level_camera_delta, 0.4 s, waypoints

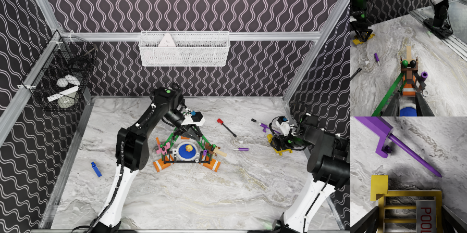R 507 876 548, -11 88 45, 97 0 25, 81. L 90 716 477, 75 50 -42, -49 1 -87, 23. Camera 891, -1 78 63, 100 1 0

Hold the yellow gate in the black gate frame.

R485470493497495506490 L500500500500500500501
